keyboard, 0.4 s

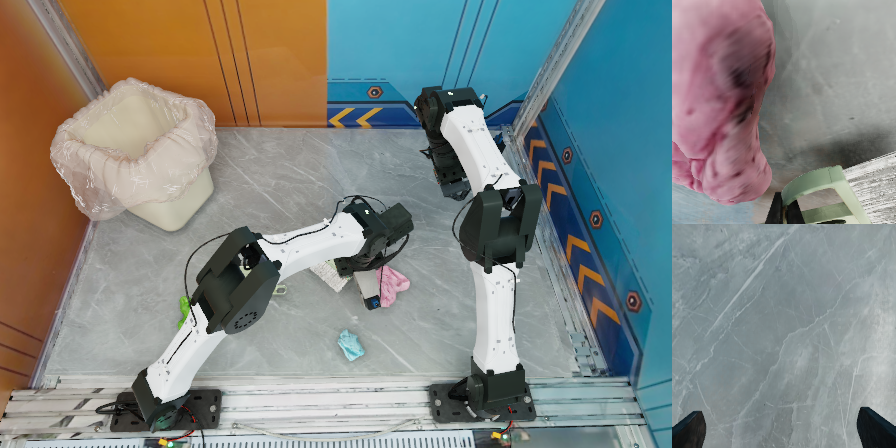R 285 711 569, 40 92 6, 14 1 -99, 91. L 54 819 408, -7 96 25, -94 1 -33, 4. Camera 851, 2 85 53, 100 -2 0

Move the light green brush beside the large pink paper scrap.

L> a1 f1 x4
